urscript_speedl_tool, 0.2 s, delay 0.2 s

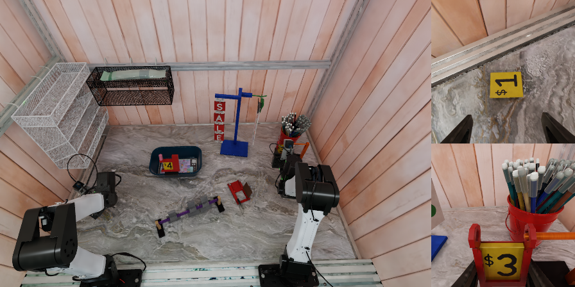R 308 801 618, 7 21 98, 100 0 -7, 50. L -503 848 383, -65 71 27, 39 1 92, 75. Camera 893, 0 77 64, 100 0 0

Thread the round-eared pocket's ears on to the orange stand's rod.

speedl(in_tool([0.000, 0.002, 0.000, 0.00, 0.00, 0.00]), a=5) # right
rq_move(132) # right
speedl(in_tool([-0.002, 0.001, 0.000, -0.01, -0.01, 0.00]), a=5) # left
rq_move(42) # left
